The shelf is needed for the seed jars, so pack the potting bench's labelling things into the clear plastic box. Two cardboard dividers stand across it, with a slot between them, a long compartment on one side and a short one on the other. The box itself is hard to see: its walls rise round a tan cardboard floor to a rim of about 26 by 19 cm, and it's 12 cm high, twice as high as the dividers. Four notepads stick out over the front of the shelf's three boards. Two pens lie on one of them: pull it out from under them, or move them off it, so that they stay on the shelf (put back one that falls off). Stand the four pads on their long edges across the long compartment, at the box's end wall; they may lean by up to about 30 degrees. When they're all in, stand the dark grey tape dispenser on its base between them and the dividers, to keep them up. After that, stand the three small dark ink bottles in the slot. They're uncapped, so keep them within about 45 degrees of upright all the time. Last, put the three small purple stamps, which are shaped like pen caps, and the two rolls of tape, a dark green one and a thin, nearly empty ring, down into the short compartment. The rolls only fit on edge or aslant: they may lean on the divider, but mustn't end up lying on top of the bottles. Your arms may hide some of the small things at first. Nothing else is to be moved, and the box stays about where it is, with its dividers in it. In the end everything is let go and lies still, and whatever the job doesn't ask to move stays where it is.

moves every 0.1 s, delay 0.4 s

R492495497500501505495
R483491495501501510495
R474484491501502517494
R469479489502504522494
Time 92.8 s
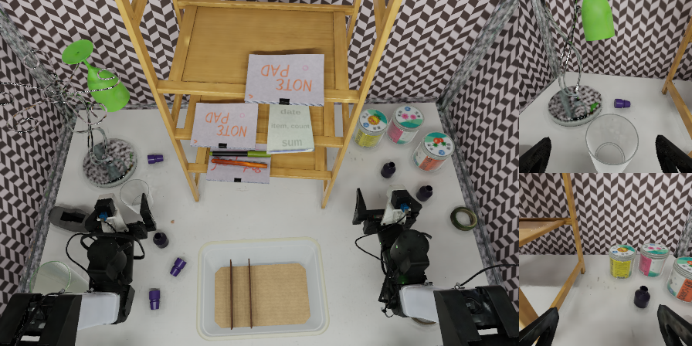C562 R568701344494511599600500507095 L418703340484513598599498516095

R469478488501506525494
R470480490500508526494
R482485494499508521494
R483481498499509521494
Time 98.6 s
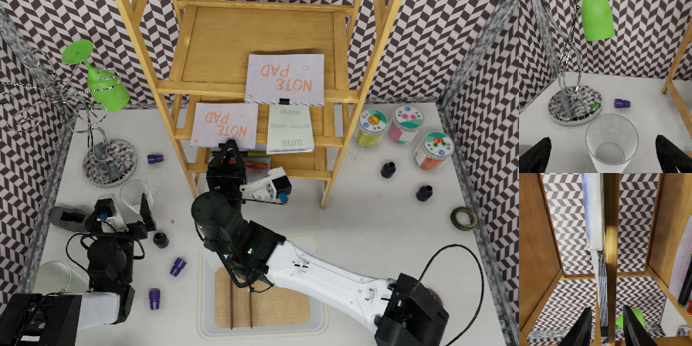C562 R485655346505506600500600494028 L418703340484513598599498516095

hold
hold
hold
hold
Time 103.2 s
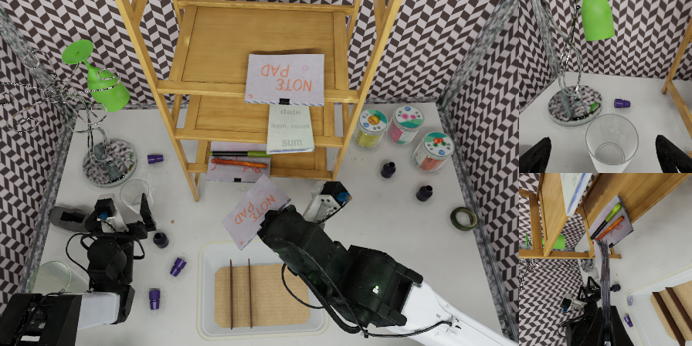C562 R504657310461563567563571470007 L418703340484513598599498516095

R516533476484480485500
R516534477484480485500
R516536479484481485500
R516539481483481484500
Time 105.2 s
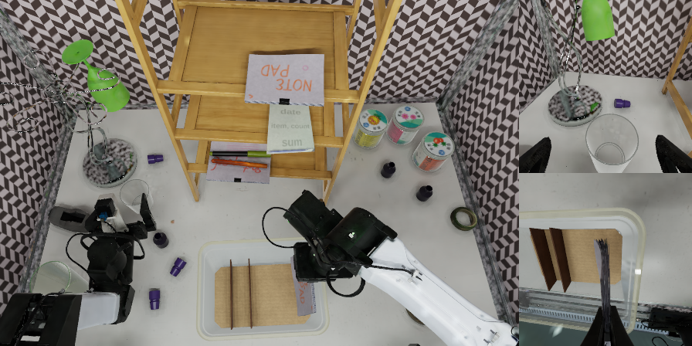C562 R523692294485599503599514506007 L418703340484513598599498516095

R500512501497502498500
R500512500497502498500
R500511500497502498500
R499507500
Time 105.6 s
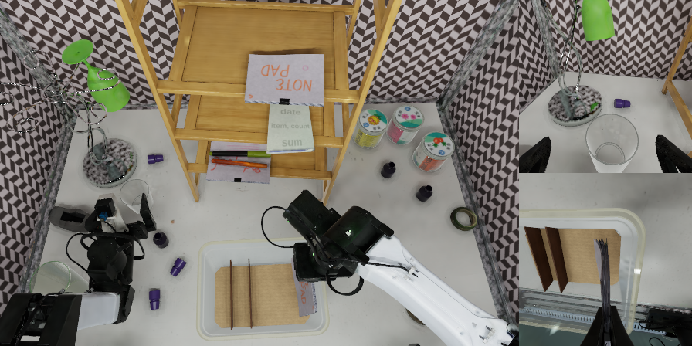C562 R524693294486599502599514507007 L418703340484513598599498516095

R499503501
hold
hold
hold
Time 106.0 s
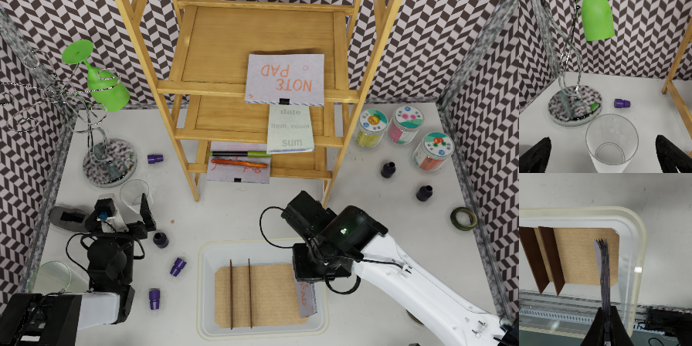C562 R524696294488599499599512506007 L418703340484513598599498516095

hold
R500508501
R500516502500501500500
R500521503
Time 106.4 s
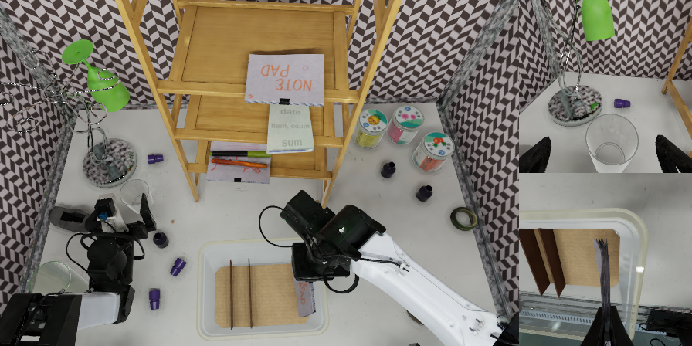C562 R524696295488599500599512505007 L418703340484513598599498516095

R498521504
R496513505
R496510504
R497509504
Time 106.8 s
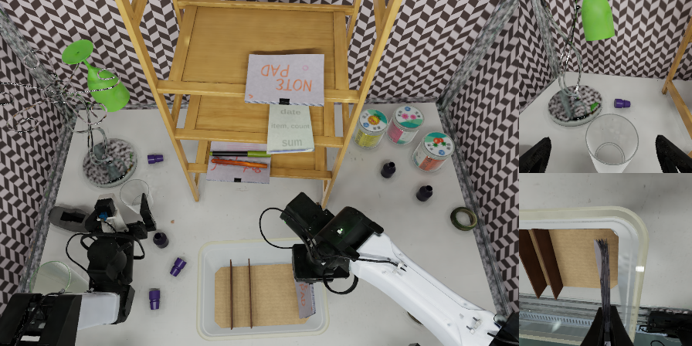C562 R524700294489599498599511504007 L418703340484513598599498516095

R498510503
R498506502
R499505502
R500505502
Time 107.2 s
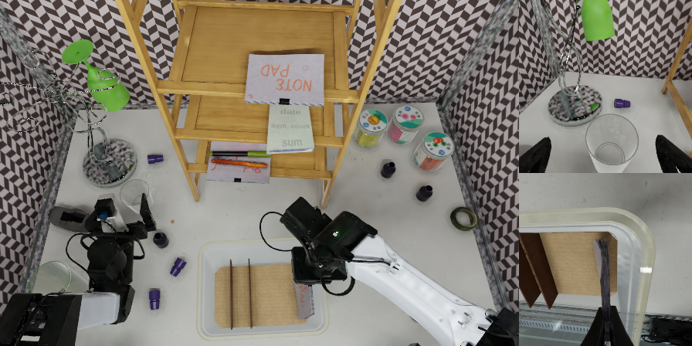C562 R524705295488599499599512504007 L418703340484513598599498516095

R502506502
R503505502
R503503502
R501502502
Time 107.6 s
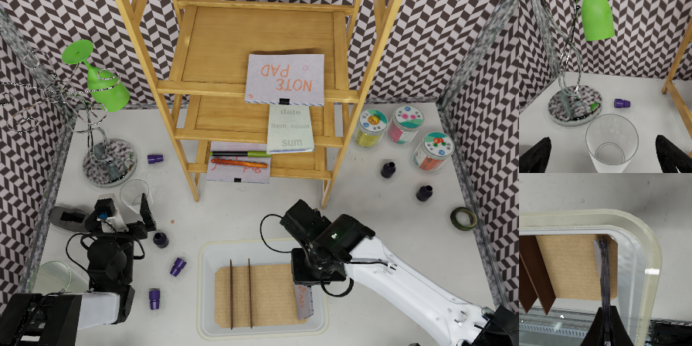C562 R524707295488599499599512504007 L418703340484513598599498516095

R501502501502498501500
hold
hold
hold
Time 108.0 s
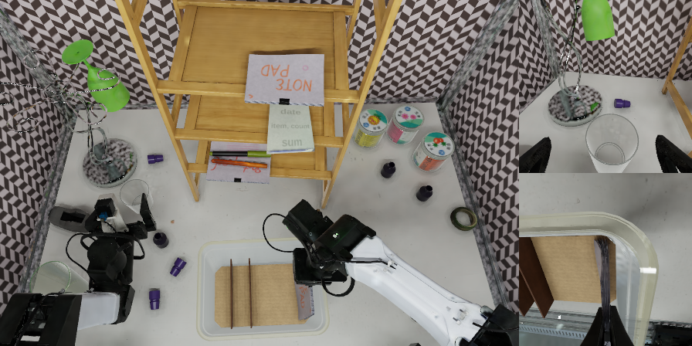C562 R525708295488599498599512502007 L418703340484513598599498516095

hold
hold
hold
hold
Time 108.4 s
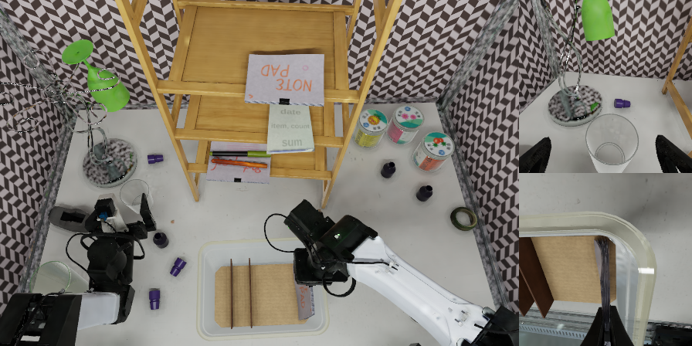C562 R525708295487599499599513502007 L418703340484513598599498516095

hold
hold
R500501500500499499514
R500501500500499499507
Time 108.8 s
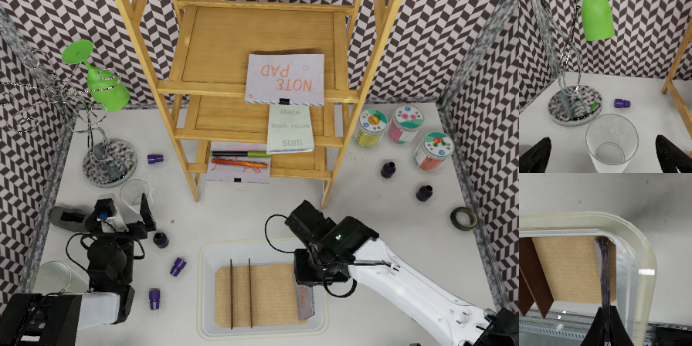C562 R525708295486599499599514503007 L418703340484513598599498516095

hold
R501498501
R501497501
R501497501
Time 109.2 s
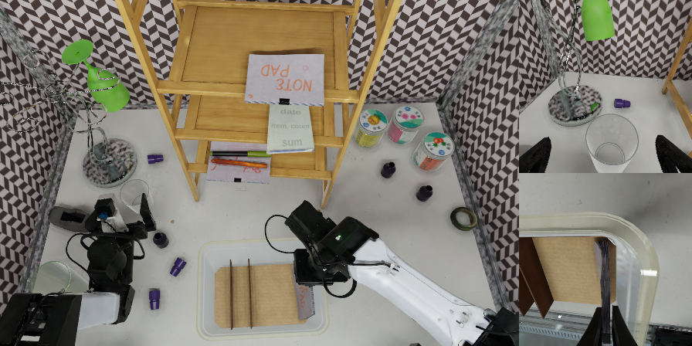C562 R525709295486599499599514504017 L418703340484513598599498516095

R500497501
R500492501
R501486501
R504474501
R507465499
R507459501503504503500
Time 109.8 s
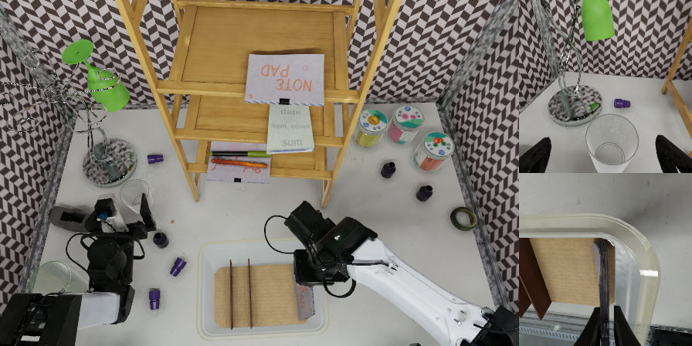C562 R525709295487599499599513504014 L418703340484513598599498516095

R506458502506508505500
R504457504509513509500
R501457508512517511500
R499457512514519513500
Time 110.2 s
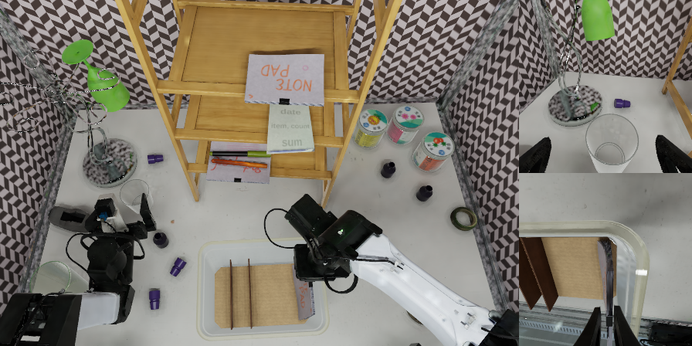C562 R525701297486599501599514504014 L418703340484513598599498516095

R496458515515520514500
R493458518516521516500
R491456521517522517500
R490455522518522518500
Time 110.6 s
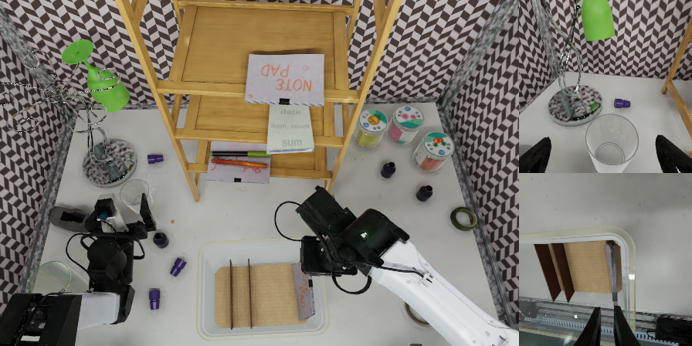C562 R526690298478597512597522495014 L418703340484513598599498516095

R488453523518521518500
R488452523519521519500
R488451524519521519500
R489450524520521519508
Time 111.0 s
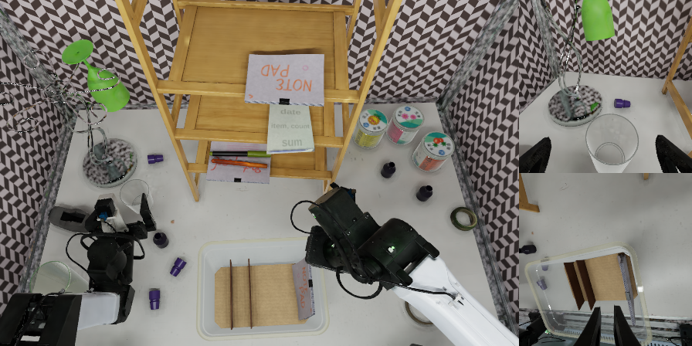C562 R525680303471591530591536480014 L418703340484513598599498516095

R490448524520521520508
R491447524521522520510
R492445524521522521505
R492444524521522521508
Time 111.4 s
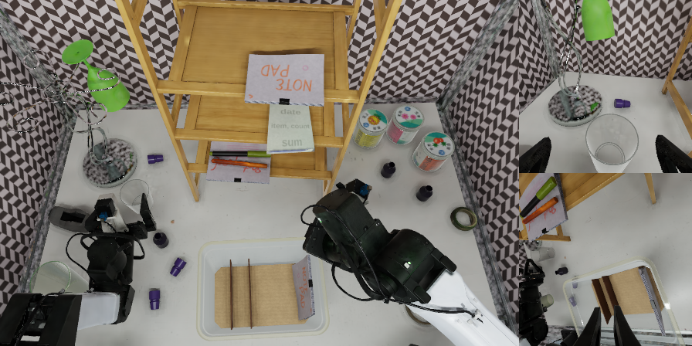C562 R522670308467581548581550471017 L418703340484513598599498516095

R494443525521522522505
R494442525521522522508
R495443524521522522505
R494445524521522522500
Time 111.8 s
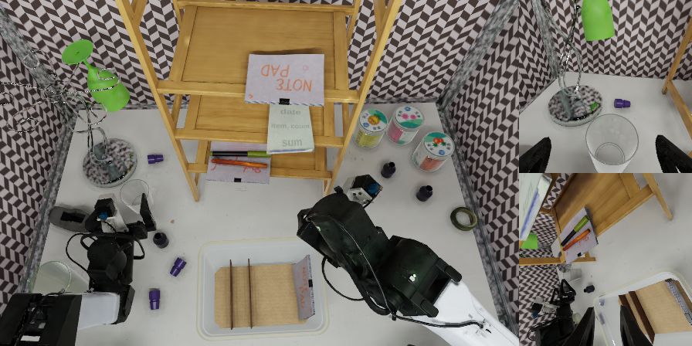C562 R519660313467568566568565466028 L418703340484513598599498516095

R495447524521523522500
R496447523520523522500
R497446523520522522500
R499445522521522522500
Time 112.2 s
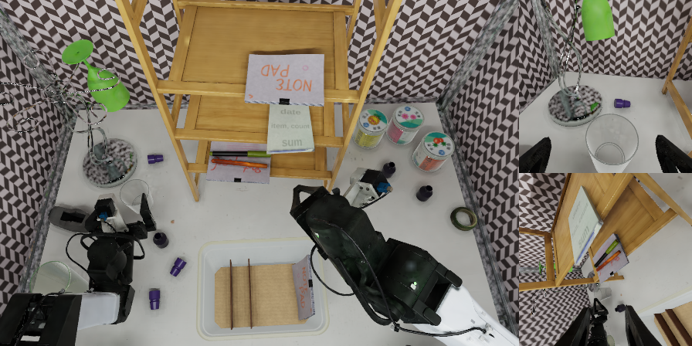C562 R517647319471550581550580468035 L418703340484513598599498516095

R500446521521522522500
R500449520520522522500
R501451520520521523500
R503455521518519521500
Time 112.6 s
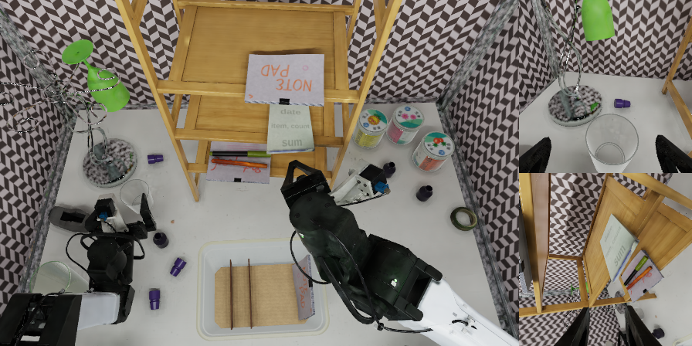C562 R514637326482533593532591474035 L418703340484513598599498516095

R504459522517517520500
R505467515513512516500
R505476507509508512500
R507482502506505508500
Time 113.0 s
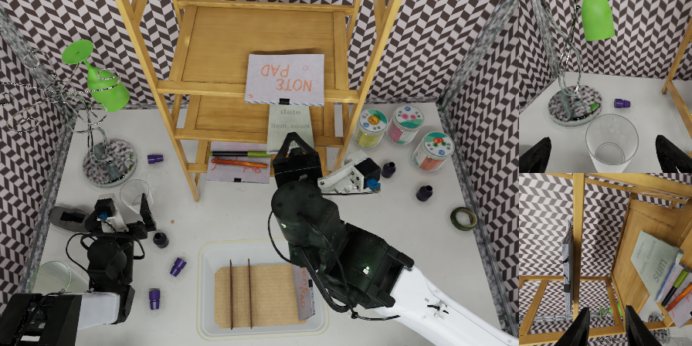C562 R512627333497516599514598485035 L418703340484513598599498516095

R507484500505503507500
R505487501504502506500
R504489501503501505500
R503491500503501504500
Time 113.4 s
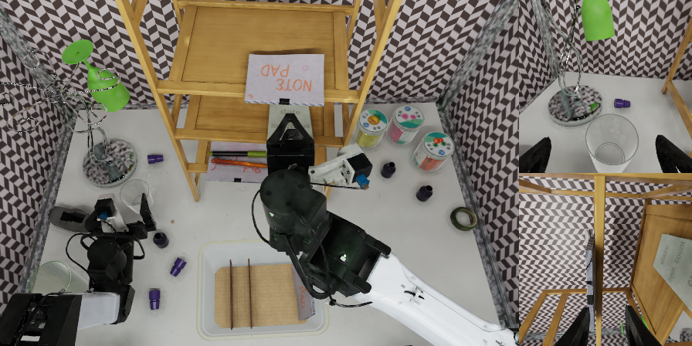C562 R512622336505508600504600492035 L418703340484513598599498516095

R502493500502500503500
R501497500
hold
hold
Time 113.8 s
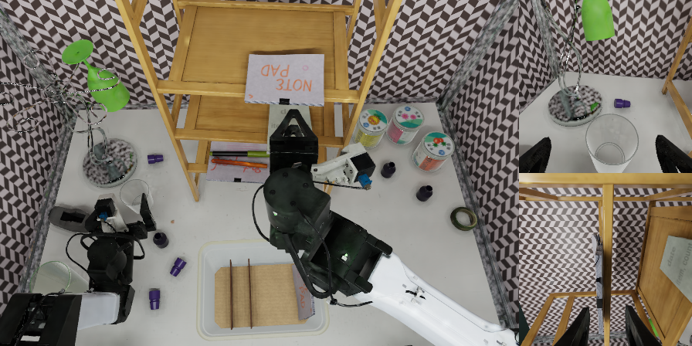C562 R512620336506506600501600494035 L418703340484513598599498516095

hold
hold
R501500505
R503500510
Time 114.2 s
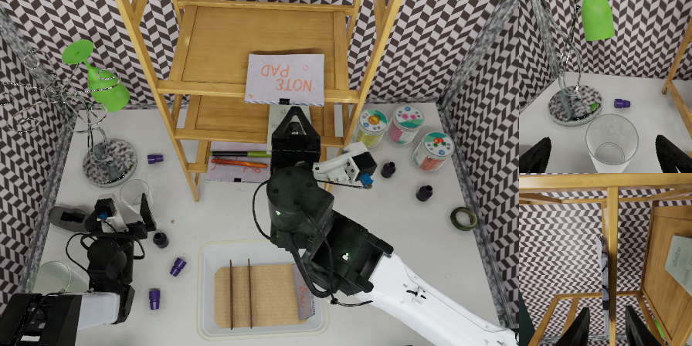C562 R513619337506505600499600495035 L418703340484513598599498516095

R502500515
R499500516
R495502515
R492505514
R491505513
R492504512
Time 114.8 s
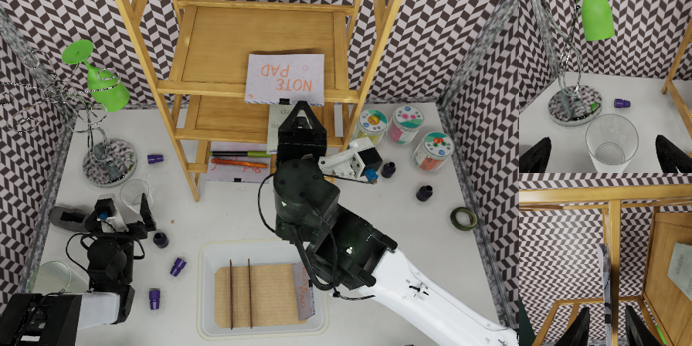C562 R516618339508505600498600495035 L418703340484513598599498516095

R493503511
R494503508499498499495
R493503505500498499495
R493503503499498499494
